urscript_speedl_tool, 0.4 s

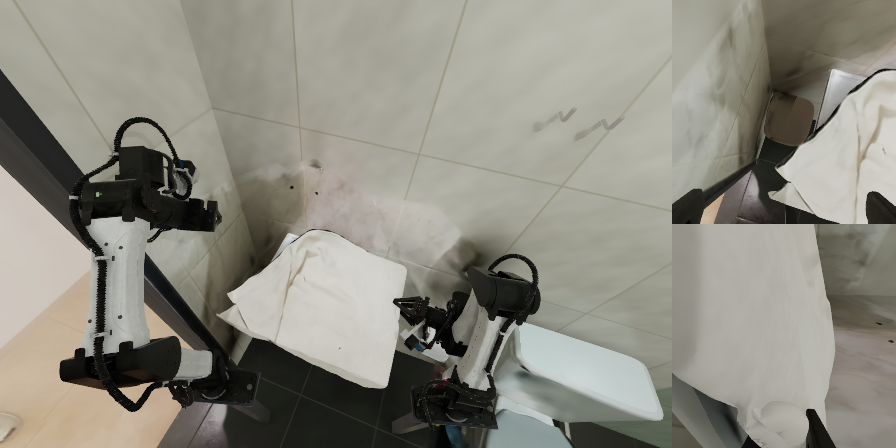R 208 815 362, -88 15 45, -12 -99 10, 20. L -316 504 435, 6 82 58, 100 -2 -7, 94. Camera 850, 2 77 64, 100 -2 0

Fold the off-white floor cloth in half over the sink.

speedl(in_tool([0.002, 0.072, -0.008, -0.02, 0.00, -0.06]), a=5) # right
rq_move(255) # right
speedl(in_tool([0.036, 0.006, -0.030, -0.04, 0.15, -0.02]), a=5) # left
rq_move(0) # left
